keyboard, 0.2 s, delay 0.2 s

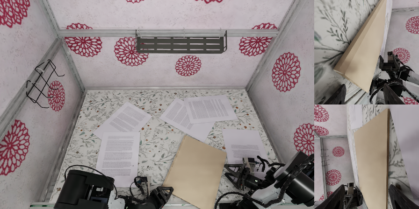R 334 837 296, -74 34 58, 26 94 -21, 71. L 53 845 201, 75 39 53, 32 -92 22, 58. Camera 883, 0 77 64, 100 0 0

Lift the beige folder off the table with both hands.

R> x1 L> d3 w2 q1
